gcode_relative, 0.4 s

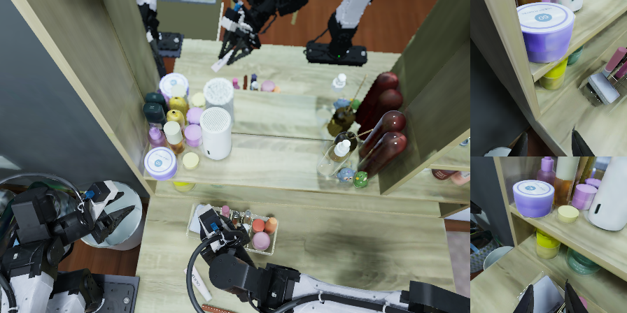R 181 39 168, 77 54 -35, 59 -80 8, 27. L 207 237 141, 62 -62 -48, -71 -70 0, 38. Camera 16 -23 896, 40 2 -92, 8 -100 1

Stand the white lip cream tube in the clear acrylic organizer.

T1 G91 G1 X-35.4 Y50.4 Z-55.0 A-18.0 B21.2 C5.2 S33.9
T2 G91 G1 X0.0 Y0.0 Z0.0 A0.0 B0.0 C0.0 S38.6
